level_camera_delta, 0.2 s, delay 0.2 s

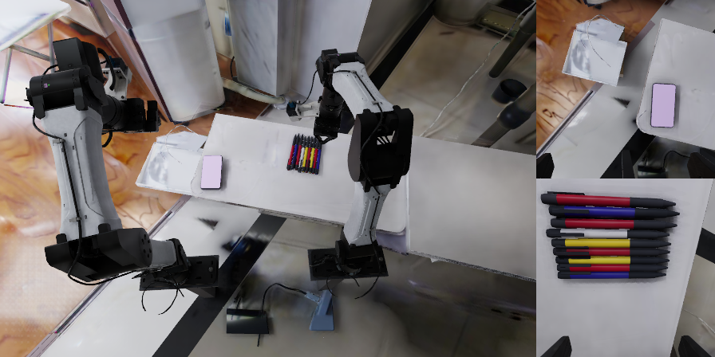R 157 718 532, -1 100 2, 18 -2 98, 74. L -306 537 423, -1 88 47, 100 -2 4, 94. Camera 841, -1 89 46, 100 1 0

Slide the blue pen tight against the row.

R498482490496502499501 L500500500500500500501
